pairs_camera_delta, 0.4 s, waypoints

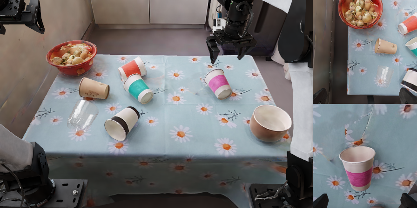R 235 -154 737, 1 67 74, 98 -17 14, 95. L -328 -182 533, 1 29 96, 100 0 -1, 95. Camera 548, -1 -71 -70

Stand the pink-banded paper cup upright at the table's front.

R: position x=-8 y=+20 z=+24 rotation rx=-5.4 ry=-1.2 rz=-3.1
